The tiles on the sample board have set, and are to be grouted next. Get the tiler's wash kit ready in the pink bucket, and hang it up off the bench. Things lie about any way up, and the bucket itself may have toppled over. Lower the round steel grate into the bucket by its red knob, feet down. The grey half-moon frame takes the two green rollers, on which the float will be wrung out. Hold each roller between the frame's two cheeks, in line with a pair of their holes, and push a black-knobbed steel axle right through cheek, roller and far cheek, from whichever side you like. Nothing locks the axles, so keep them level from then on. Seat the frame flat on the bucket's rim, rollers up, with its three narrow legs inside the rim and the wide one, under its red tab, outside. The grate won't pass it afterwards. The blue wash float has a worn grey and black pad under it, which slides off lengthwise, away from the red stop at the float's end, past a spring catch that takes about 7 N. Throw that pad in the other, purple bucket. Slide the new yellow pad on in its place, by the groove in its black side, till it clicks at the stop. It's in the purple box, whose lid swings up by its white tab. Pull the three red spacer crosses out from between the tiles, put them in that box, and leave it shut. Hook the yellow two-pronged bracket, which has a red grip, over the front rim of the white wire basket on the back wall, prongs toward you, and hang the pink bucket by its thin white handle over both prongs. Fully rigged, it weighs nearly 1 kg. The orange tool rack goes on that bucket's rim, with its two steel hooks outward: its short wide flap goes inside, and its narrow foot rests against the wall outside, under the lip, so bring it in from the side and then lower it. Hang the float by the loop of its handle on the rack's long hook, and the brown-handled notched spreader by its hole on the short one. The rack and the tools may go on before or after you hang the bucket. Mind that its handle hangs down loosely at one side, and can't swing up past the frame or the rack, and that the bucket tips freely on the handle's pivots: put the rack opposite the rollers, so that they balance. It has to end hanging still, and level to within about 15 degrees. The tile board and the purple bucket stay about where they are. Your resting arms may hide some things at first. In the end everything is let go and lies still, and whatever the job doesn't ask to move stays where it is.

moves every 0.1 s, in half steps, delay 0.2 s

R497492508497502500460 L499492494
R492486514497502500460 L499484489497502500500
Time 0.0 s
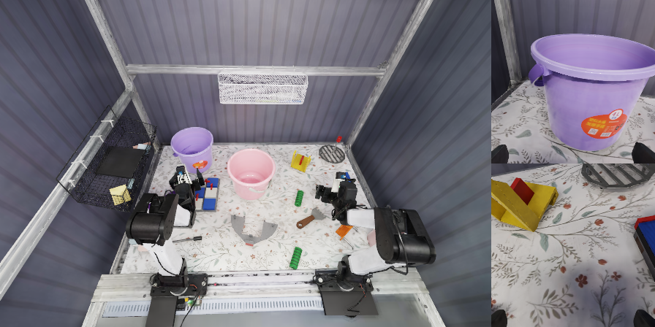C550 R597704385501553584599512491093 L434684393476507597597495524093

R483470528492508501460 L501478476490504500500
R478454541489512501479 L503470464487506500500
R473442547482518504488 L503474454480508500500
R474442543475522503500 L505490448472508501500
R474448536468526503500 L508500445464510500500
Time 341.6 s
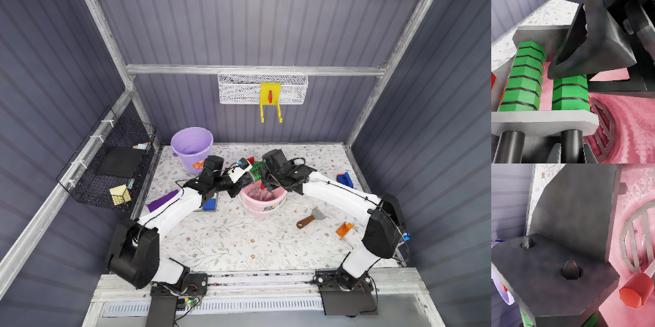C550 R517670379465571561537571440030 L504670369574550545550503414016

L504502501
L504500501
L504500501
hold
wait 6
R503500500498502499514 L501502498500500497516
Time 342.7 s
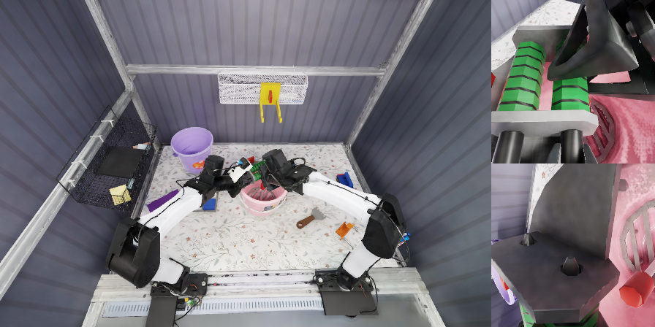C550 R516670379465571562537571440030 L504670370574550545551502414016

R503500500498502499507 L501502498500500497516
L501502498501500498514
L494508498
L491512498
L490514497493498502500
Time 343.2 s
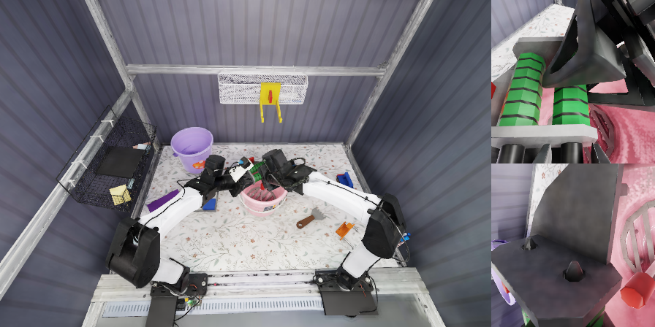C550 R517670379465571562536571439038 L506668370575548545550503414030

L490516497493498502500
L490514497493498502500
L490516497495498503500
L490516497495498503500
L490516497495498503500
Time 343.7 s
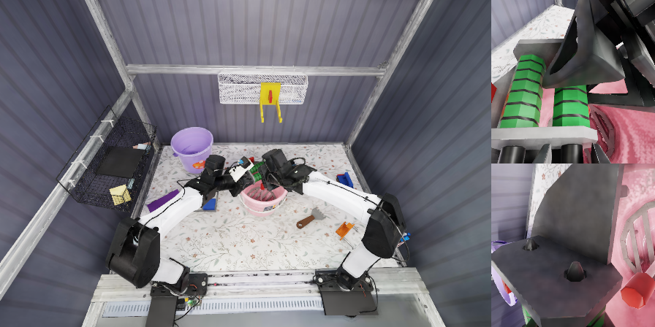C550 R517670379466571562536571439038 L506668370575547545550503414030

L490516497495498503500
L490516497495498503500
L490514497495498503500
L490514497495498503500
L491514495495498503500
L491514495495500503500
L491514495
L492514497
L494512495
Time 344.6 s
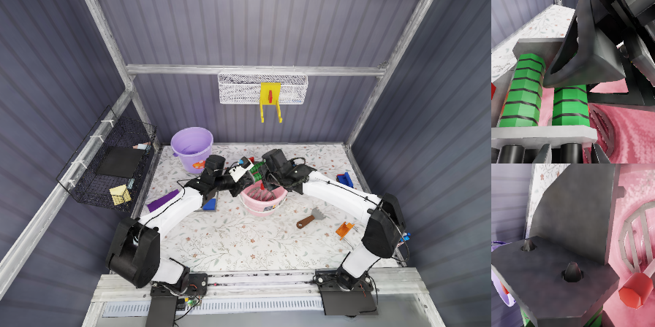C550 R517670379466571561536570439038 L506668370575548545550502414030

L494512495
L492512497
L492512497
L492512497
L494512495
L494512495
L495510496
L495510496
L495508496
L495508496
L495508496
L495508496
L495508496
L497508498
L497508498
L497506498
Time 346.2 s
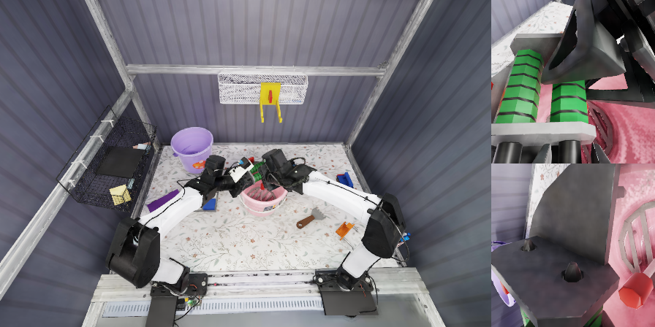C550 R517670379466571561536570439038 L506669369575549544550501414030

L497506498
L497506498
L496506499
L496506499
L496506499
L496506499
L496506499
L497506500
L498504499
L498504499
L498504499
R499490494502498501500 L492498497500498500500
R501478488503498502500 L488490496
R506466479 L479486491
R514452473 L472476483
R521434463 L467460477
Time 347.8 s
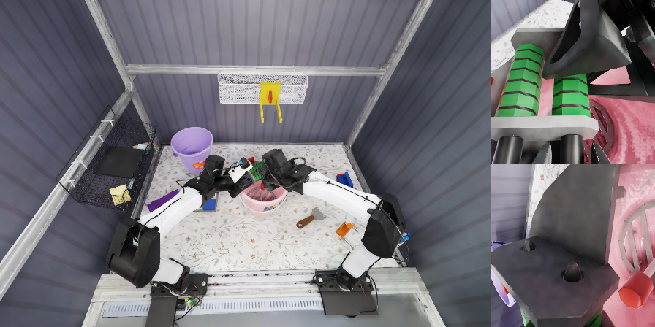C550 R517670379466571561537570439038 L504670369574550544551501414030

R525420459505500504500 L464452472
R546426460505498504515 L467452471
R567440463503498502515 L471452472
R587464467505492504508 L482456478
R597490470505488504500 L490460484
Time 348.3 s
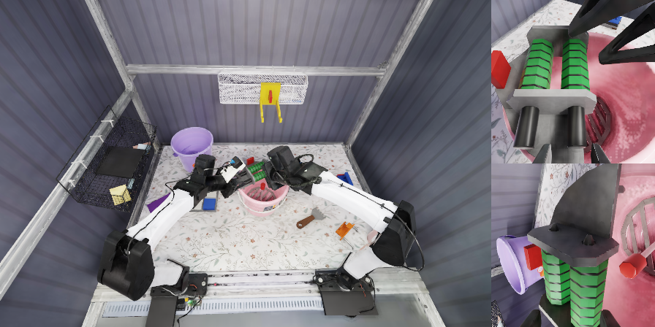C550 R520659374464569563535573441048 L497665366574550545552500415030

R589508474505484504500 L493466489
R572516470507478508500 L495474493
R560522468511472511500 L498476496
R560528463513470513500 L500476497507500498500
R548536461518466516500 L501474498507500498500
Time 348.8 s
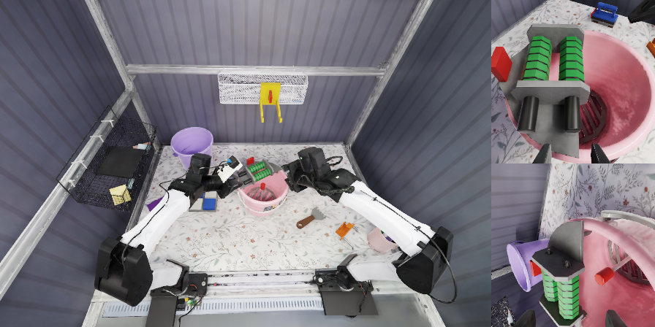C550 R540657370460566564533575443052 L495663364574552543551499414030

R536540460522462520500 L501474498507500498500
R524542463522460520500 L501474498507500498500
R512544466526456523500 L501474498507500498500
R501546470530452526500 L501474498507500498500
R491532473530458523500 L501476498507500498500
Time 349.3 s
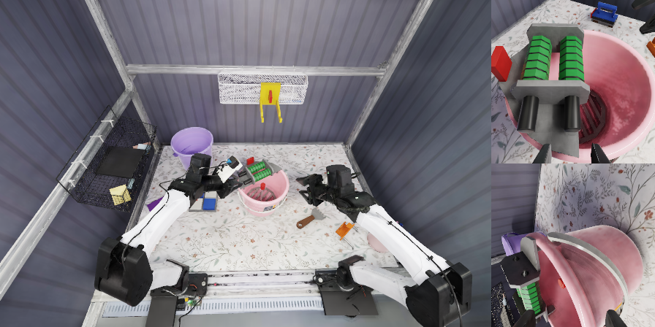C550 R554670364448559562533580450052 L495663364574552543551499414030

R483528479533454526500 L500482500
R478522486539452528500 L500492500
R482530494541452529500
R479532491539450531500
R476510499544450532500
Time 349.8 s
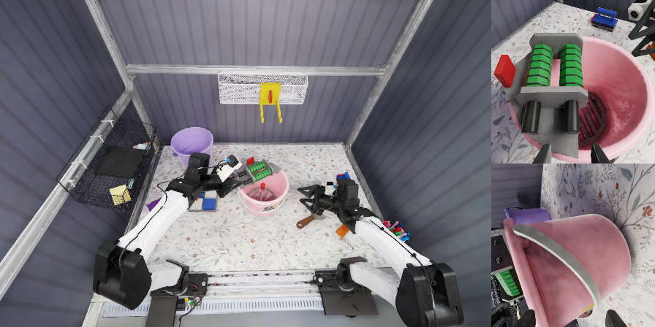C550 R557683361430545555528589463052 L495660364574550545551501414030

R478492503547452531500
R478476498543462523500
R482472496542466521500
R487472495539468518500
R491486495530472516500
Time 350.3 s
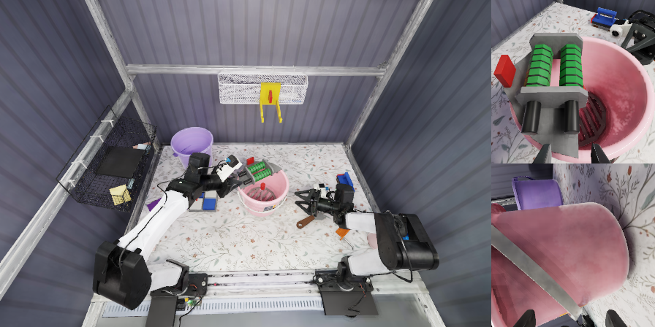C550 R555692364414527543519596478052 L495660364574550545551501414030

R491486495526474515500
R491480498526474515500
R493478499523478513500
R495480496520482510500
R496482492515484510500
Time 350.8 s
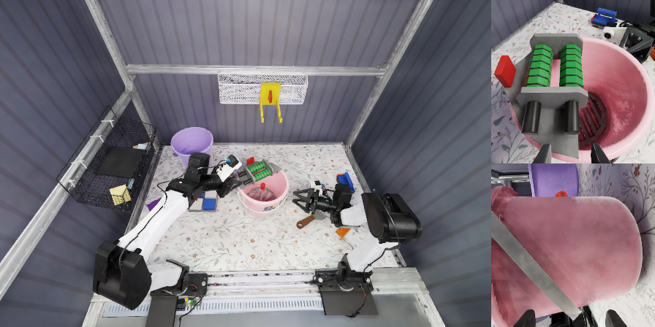C550 R553693366407514535512599491052 L495660364574550545551501414030

R499486489512486507500
R500490487506490505500
R500488484505492504500
R500490484505492504500
R501492486503494502500
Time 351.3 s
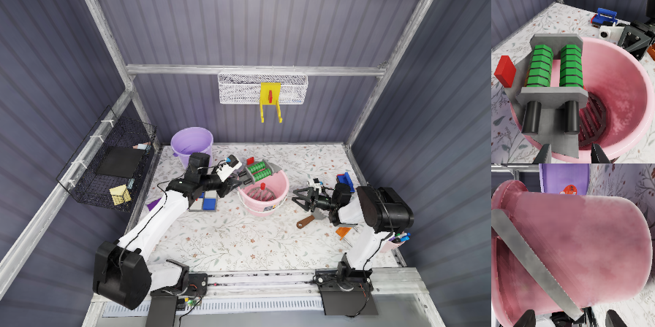C550 R553692367405509531509600497052 L495660364574550545551501414030

R501494486503494502500
R501496486502494501500
R501496486502494501500
R501496486502494501500
R501496486503494502500
R501496486503494502500
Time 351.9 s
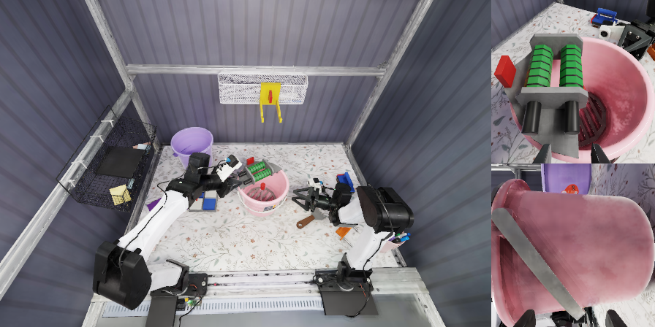C550 R553692367405509530508600498052 L495660364574550545551501414030

R500496487503494502500
R499498489
R499500489
R499500489
R499500489
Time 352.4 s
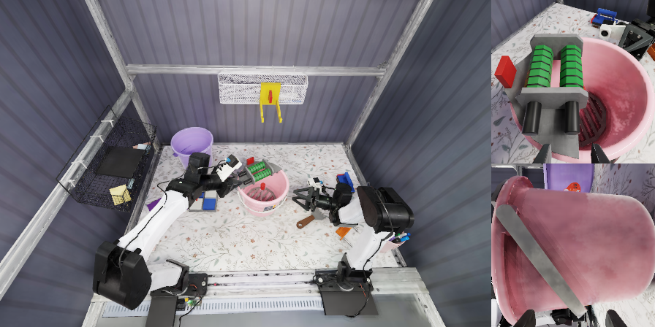C550 R553691367405508529508600499052 L495660364574550545551501414030

R499502489
R499502489
R499502489
R499502489
R499502489
R500502490
R500502490
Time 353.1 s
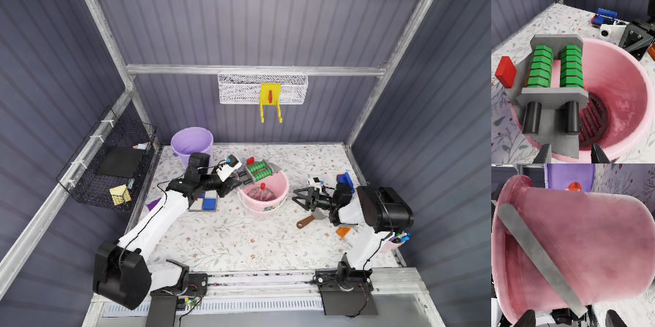C550 R553691366404507529507600500052 L495660364574550545551501414030

R501504493
R501504496
R501504496
R501502496
R501502496
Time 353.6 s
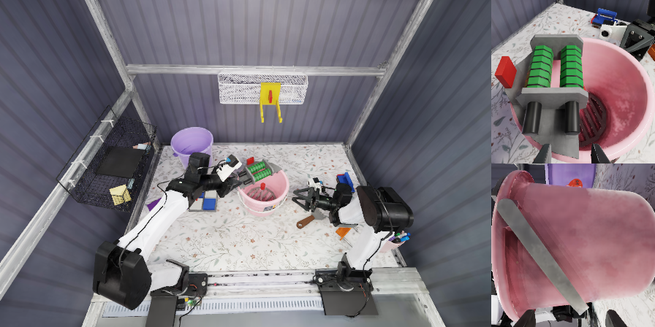C550 R553691366404507528507600500052 L495660364574550545551501414030

R501502496
R501502496
R501502496
R501502496
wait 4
R496500499500502500500
R490500497
R478500496498508499500
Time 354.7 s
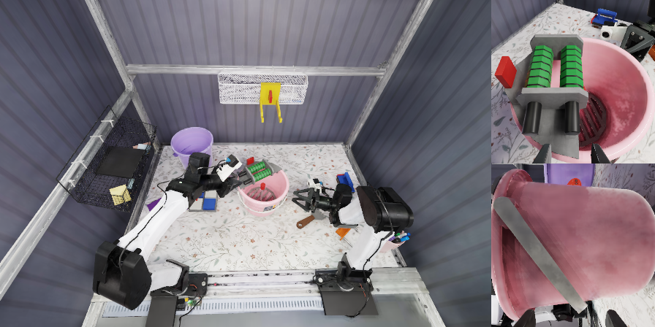C550 R553691365404507528507600499052 L495660364574550545551501414030

R470500499500516497500
R464496500501518498500
R468490508506520499500
R480484515508518499500
R484484520507516501500
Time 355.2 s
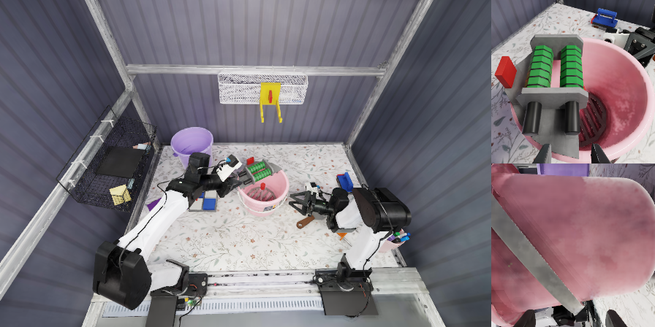C550 R549693362405509531507600495052 L495660364574550545551501414030

R485488519507512501500
R483488515507508501500
R483492515506506499500
R483496515504506501500
R485496516503506500500
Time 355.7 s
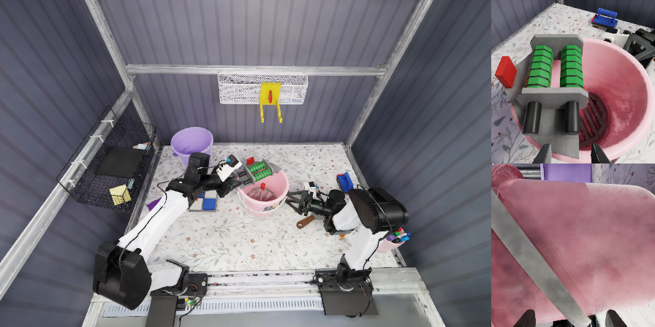C550 R545692363407508536507600496052 L495660364574550545551501414030

R485496516
R490496515
R492494514
R495494513
R495494513
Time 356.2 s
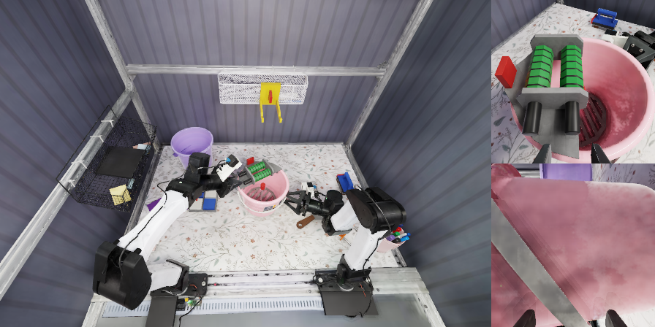C550 R544692364408508537507600496052 L495660364574550545551501414030

R493494512
R493494512
R493494512
R493494512
R493494512
R494496511
R498500506
hold
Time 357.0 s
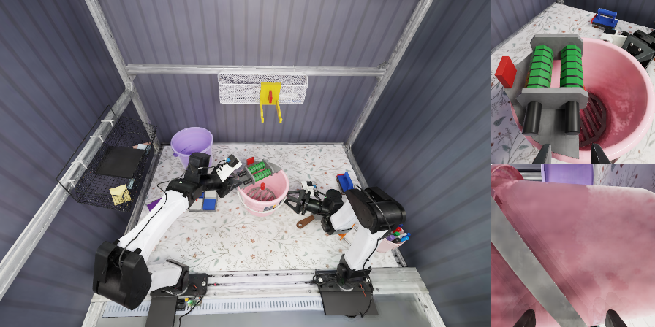C550 R543691365408508538507600497052 L495660364574550545551501414030

hold
hold
hold
R500498500502500501477
R501496498502500501477
R504492498502500501487
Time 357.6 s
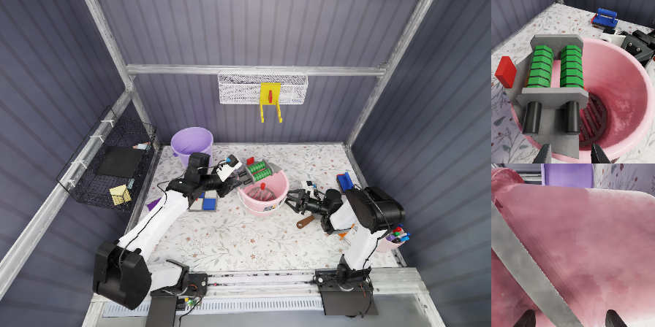C550 R543692365408508539507600497041 L495660364574550545551501414030

R505488497
R508482493
R510478490
R510476487
R510482487
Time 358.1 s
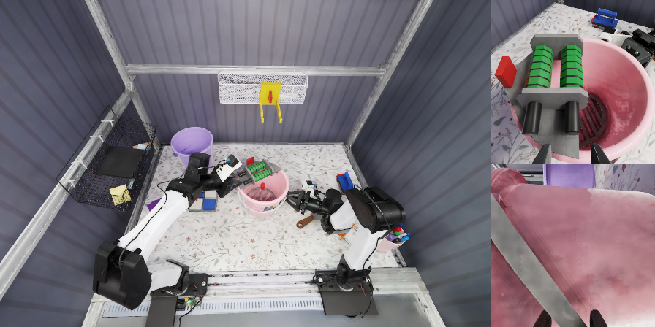C550 R543690365408507539507600498029 L495660364574550545551501414030

R510490487
R510494487
R509498489
R509500489
R507502491
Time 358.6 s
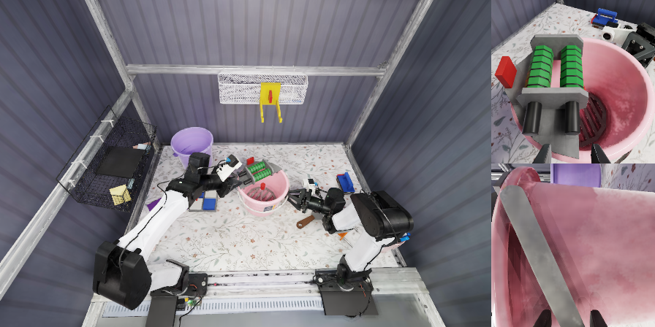C550 R543687365408506539507600499029 L495660364574550545551501414030

R507500491
R506500489
R506500489
R506500489
R506500489
R506500489
R506500489
R506500489
R506498492
R504498495
